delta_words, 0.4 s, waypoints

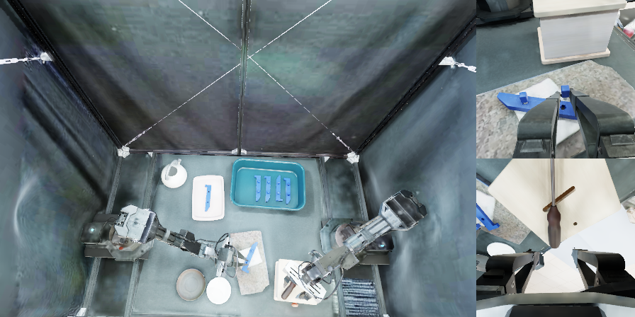R 215 1084 10, -25 93 -27, 73 0 -68, 46. L 55 1189 118, 92 35 -20, -22 0 -98, 8. Camera 1258, 2 89 45, 100 -2 0

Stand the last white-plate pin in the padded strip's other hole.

R right 1 down 1 near 1 tipaway 0 L right 1 down 2 away 3 tipaway 0 close 6
